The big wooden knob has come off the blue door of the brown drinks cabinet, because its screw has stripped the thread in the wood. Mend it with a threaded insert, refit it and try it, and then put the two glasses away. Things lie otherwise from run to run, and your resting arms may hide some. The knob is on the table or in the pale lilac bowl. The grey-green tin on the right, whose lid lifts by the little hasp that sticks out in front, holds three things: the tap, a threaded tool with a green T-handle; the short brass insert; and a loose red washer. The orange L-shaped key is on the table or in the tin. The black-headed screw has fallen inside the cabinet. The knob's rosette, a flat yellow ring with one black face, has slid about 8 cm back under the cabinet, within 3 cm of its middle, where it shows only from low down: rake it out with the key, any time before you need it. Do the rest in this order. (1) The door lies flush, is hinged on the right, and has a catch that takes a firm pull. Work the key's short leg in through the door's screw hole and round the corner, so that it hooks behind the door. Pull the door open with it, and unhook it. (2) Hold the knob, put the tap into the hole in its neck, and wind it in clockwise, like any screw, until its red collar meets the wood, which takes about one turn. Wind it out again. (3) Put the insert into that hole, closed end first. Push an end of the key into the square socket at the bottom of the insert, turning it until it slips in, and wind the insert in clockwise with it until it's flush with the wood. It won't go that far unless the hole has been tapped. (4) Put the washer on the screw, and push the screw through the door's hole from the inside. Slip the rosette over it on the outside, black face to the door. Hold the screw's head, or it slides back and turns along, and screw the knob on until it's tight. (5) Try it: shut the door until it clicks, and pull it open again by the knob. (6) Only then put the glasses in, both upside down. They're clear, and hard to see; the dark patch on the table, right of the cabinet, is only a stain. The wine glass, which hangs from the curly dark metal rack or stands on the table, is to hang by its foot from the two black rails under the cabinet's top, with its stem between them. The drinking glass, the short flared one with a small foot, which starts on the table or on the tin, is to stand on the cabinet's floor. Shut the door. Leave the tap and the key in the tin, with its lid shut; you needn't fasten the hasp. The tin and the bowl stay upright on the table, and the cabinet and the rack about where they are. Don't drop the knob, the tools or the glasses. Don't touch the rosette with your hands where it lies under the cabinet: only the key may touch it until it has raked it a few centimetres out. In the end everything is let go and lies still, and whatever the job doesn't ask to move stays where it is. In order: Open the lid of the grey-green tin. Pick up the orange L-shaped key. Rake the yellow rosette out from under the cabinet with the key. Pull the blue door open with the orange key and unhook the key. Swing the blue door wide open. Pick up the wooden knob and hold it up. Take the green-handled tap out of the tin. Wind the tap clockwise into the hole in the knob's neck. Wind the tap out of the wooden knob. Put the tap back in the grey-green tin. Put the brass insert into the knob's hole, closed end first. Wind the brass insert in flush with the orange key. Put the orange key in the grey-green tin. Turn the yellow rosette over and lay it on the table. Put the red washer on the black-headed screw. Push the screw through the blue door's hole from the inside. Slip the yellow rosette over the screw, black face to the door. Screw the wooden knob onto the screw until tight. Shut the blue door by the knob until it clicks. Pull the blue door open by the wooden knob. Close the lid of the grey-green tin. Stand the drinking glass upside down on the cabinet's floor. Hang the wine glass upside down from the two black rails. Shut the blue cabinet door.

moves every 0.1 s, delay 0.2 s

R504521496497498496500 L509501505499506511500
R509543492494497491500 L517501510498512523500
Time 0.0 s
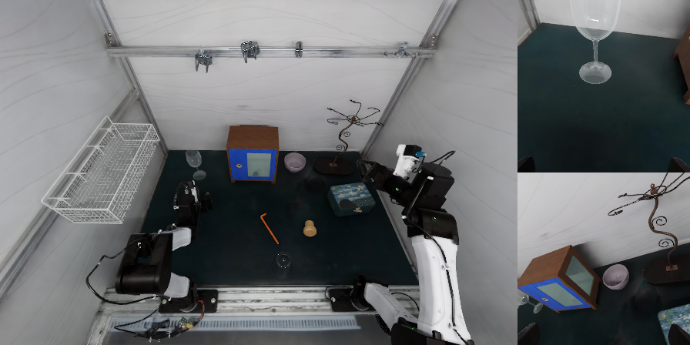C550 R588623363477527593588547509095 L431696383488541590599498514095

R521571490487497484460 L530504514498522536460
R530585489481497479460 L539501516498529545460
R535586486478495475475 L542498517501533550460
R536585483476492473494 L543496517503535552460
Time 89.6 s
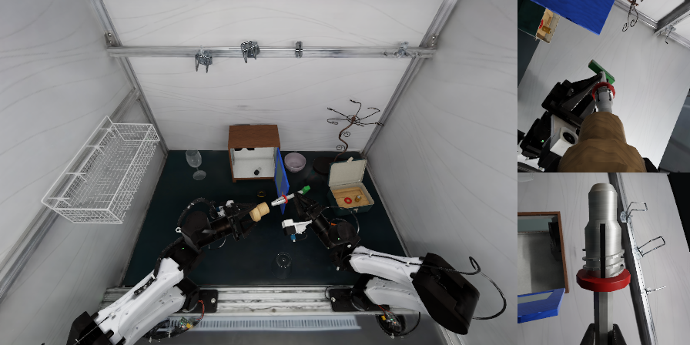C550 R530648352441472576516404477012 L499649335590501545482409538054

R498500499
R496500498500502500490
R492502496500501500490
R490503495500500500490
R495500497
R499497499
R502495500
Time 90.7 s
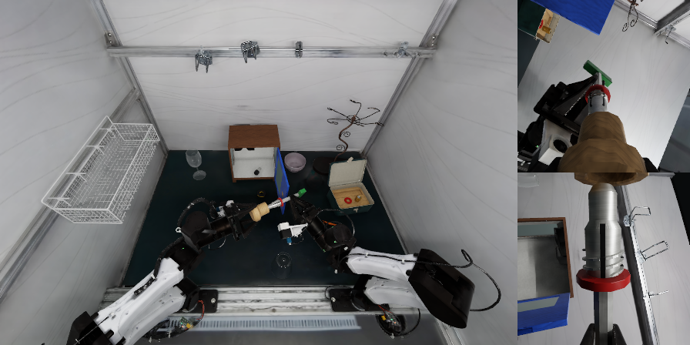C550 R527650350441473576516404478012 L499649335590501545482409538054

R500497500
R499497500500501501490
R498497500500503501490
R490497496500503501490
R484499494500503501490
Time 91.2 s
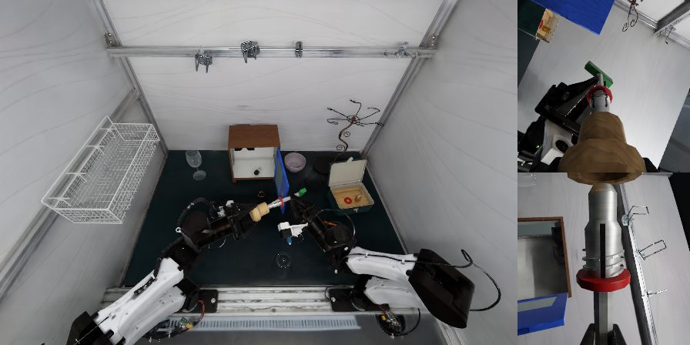C550 R527649350442472576516404477012 L499649335590501545482409538054

R481500491
R482500491500502500490
R485499491500501500490
R485500492500499499490
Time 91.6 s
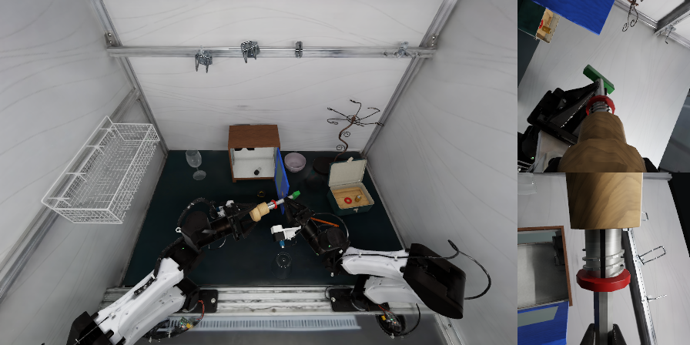C550 R521649347442472576517404477012 L499649335590501545482409538054

R488501493
R488501493500496499490
R489508494494495494490 L501499498513501507490
R488515494487494490490 L501498498526501513490
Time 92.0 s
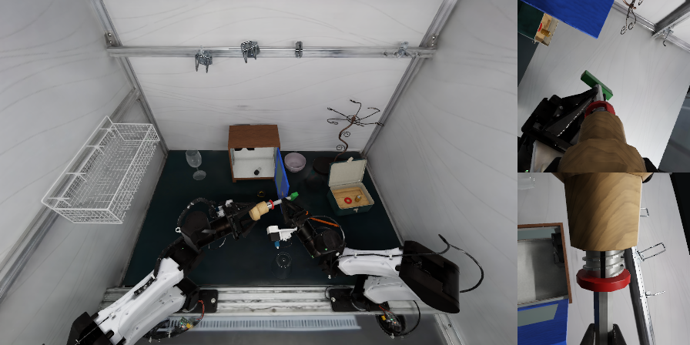C550 R519649347446472579516404477012 L499649336589500546481409537054

R490519493480494486490 L502496498542501522490
R491523492476494483490 L502495498553501528490
R492523491473493483490 L501494498562500532490
R496524492471494482490 L501494499568500535490
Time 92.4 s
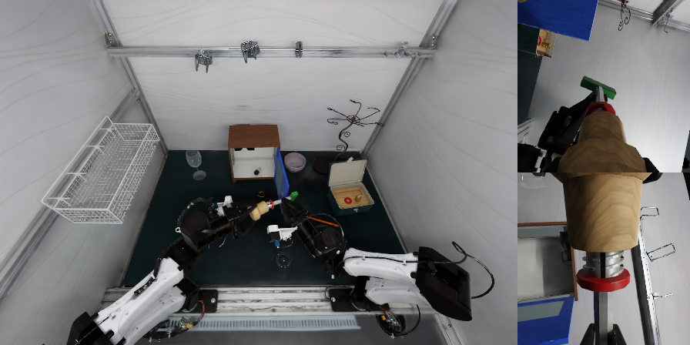C550 R519649346445482581511402485012 L499649336589500546493401514054

R496528492469495482490 L500494500570499537490
R496532492468495481490 L500495501570498538490
R498530490469495482490 L499499501570498539490
R499529488469494483490 L500505501569499540490
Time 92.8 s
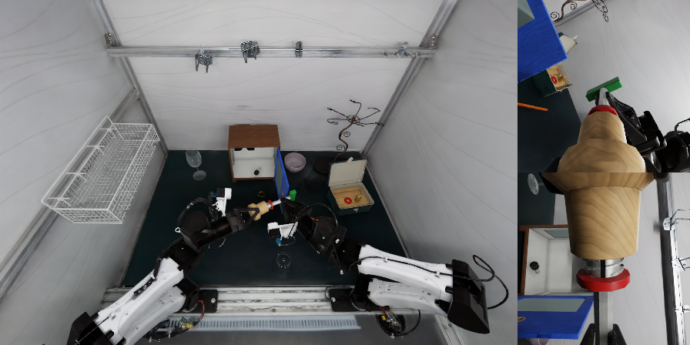C550 R518648346443507582499400507012 L499649336589500546524415454054

R500528486468494483490 L500504501569499540490
R501528486468495483490 L500505501568499540490
R502527485468495483490 L500504502568498540490
R502526483468495484490 L501504502569498540490
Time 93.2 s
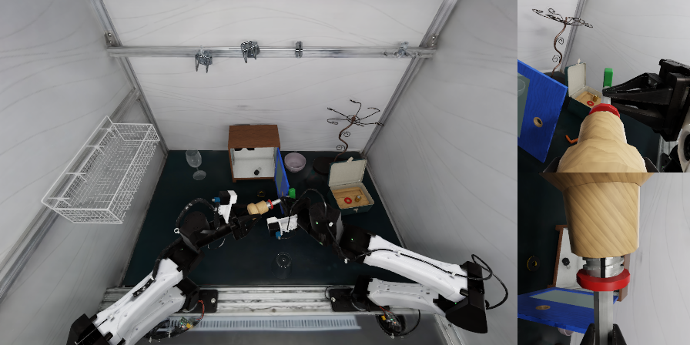C550 R518647346445531577488405530012 L498648336588499547545475414054

R502525482467495485490 L501502502569498540490
R503523481467496486490 L501499501570498539490
R504521480467496486490 L501498501570498538490
R504519479467496487490 L501497501570498538490
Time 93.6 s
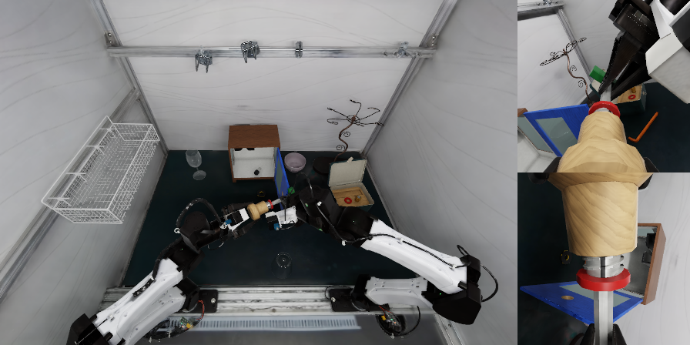C550 R518647346450555567476417551012 L498648336588500548542549423054

R505518479467496487490 L501498501569499538490
R505516479467496487490 L501499500568499538490
R505515481469497488490 L501500500562499535490
R505513482472499489490 L501502501557499532490
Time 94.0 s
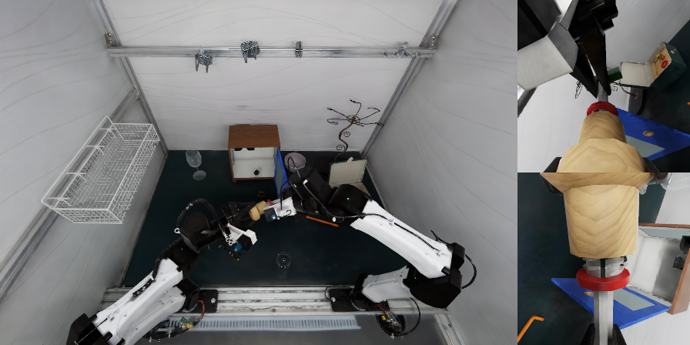C550 R518647346458575552467434568012 L498648336588499548515596476054

R499511486479499493490 L501502500542499525490
R494508491484499497490 L501503500529500518490
R494509491488499500490 L501503499516500511490
R495509490490499501490 L502503499508501507490
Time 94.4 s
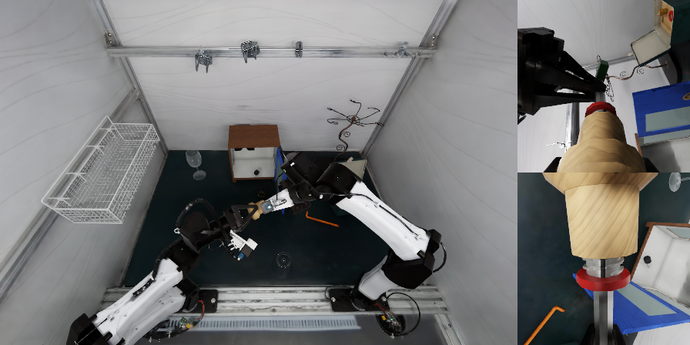C550 R518647347465586538462450578012 L498648337587498549487595528054

R495509489491499501490 L502504498503501504490
R495509489491499501490 L502504498
R495509489491499501490 L502504498
R495509489491499501490 L502504498
